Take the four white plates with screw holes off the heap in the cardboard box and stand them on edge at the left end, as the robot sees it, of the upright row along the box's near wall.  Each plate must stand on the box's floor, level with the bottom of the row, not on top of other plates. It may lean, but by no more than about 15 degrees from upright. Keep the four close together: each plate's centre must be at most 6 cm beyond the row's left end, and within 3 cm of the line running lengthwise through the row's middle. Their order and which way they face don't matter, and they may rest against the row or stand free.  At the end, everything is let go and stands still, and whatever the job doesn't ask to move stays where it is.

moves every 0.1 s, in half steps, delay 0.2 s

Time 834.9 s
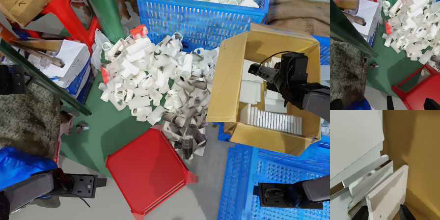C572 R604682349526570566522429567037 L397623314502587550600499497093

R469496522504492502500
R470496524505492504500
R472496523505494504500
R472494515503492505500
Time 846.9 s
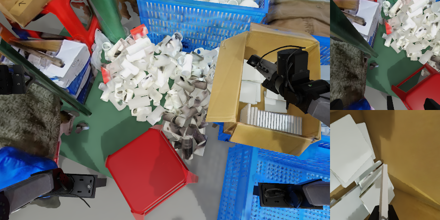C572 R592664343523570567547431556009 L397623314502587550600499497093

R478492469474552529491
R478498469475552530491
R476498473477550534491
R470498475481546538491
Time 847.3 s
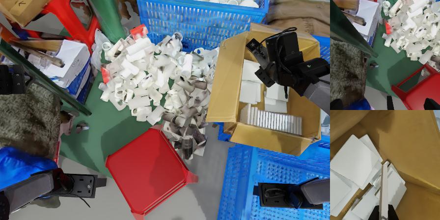C572 R585659342525579556569445547009 L397623314502587550600499497093

R465500478483542542491
R461498484485540545491
R456496487489540547491
R450492489491538549491
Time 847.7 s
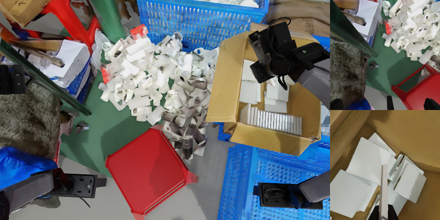C572 R580660341521587544586463534009 L397623314502587550600499497093

R453492487494532543491
R457492484495526538491
R462492481496522532491
R463492480497520530491
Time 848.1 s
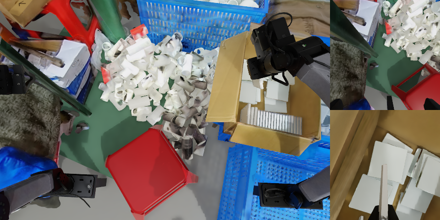C572 R574661340510592538597483518009 L397623314502587550600499497093

R466494466491520526491
R469494451489518523491
R472496437486518522491
R476494429484518522491
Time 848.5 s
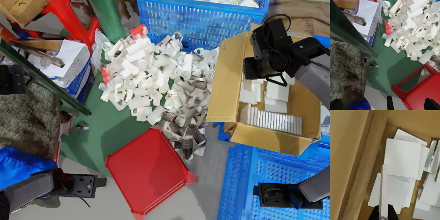C572 R569662338502593536600495507009 L397623314502587550600499497093

R481494418478522521491
R487496413474524519491
R492502417473522514491
R500506424471520511491
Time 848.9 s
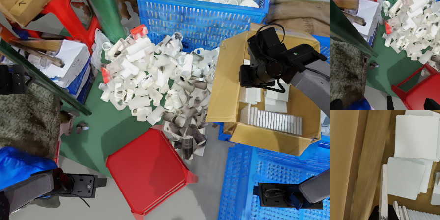C572 R565665330497596527600504498009 L397623314502587550600499497093

R504504433474518509491
R507502441476514507491
R508502445477512506491
R508498453481510504491
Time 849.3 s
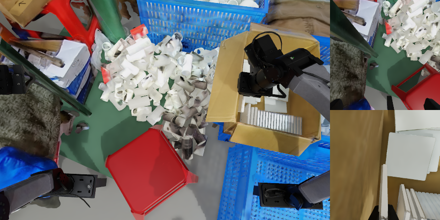C572 R564669322495599516599507487009 L397623314502587550600499497093

R508494460485508503491
R508494463487504502491
R508496463488500501491
R508496463488498501491
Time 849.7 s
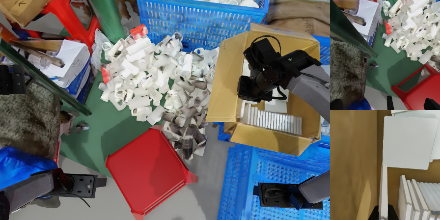C572 R564671318494599509598508482009 L397623314502587550600499497093

R506496461490496500491
R504492465490496500491
R503488470493498500491
R504484475
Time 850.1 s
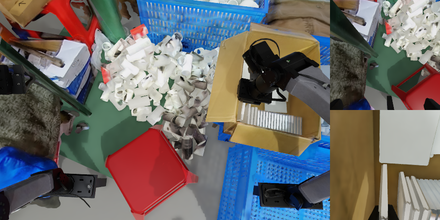C572 R565673316494600506598507481009 L397623314502587550600499497093

R505482477
R505482477
R505482477
R505484479
R502486486
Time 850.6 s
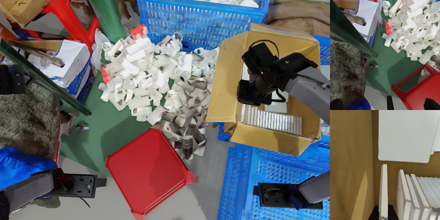C572 R565673314495600505598506481009 L397623314502587550600499497093

R501494492
R499500496
hold
hold
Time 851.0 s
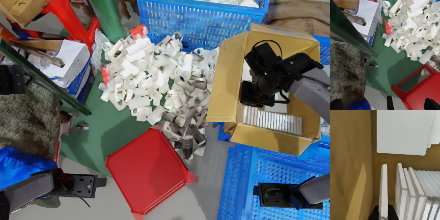C572 R565671312494600504598507482009 L397623314502587550600499497093

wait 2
R504510499499500498491
R508514494496500498491
R510518493495500496491
R509516496
R510516497496502498491
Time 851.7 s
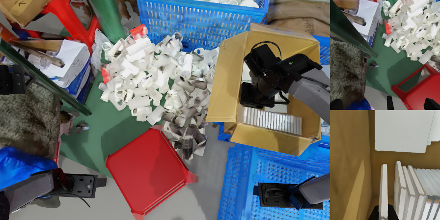C572 R565672311495600502598506482009 L397623314502587550600499497093

R513516498496502498491
R511514502
R510512503497502500491
R508510504
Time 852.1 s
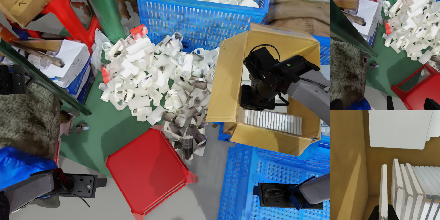C572 R566673309496600499598504482009 L397623314502587550600499497093

R507508507
R507508507
R507508507
R509506509
R506506508
R503506508
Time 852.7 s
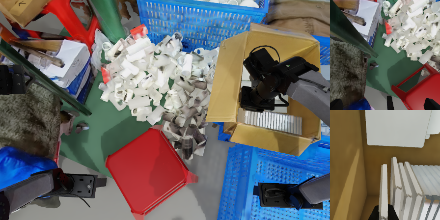C572 R567674309496600498598503481009 L397623314502587550600499497093

R499506506
R498504504
R499504506
R499504506
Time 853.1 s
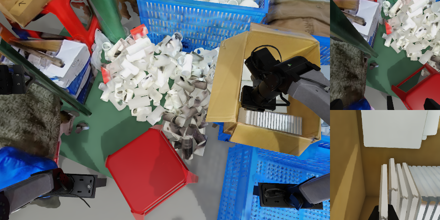C572 R568674309496600498598503480009 L397623314502587550600499497093

R498504504
R500504503
R498504501
hold
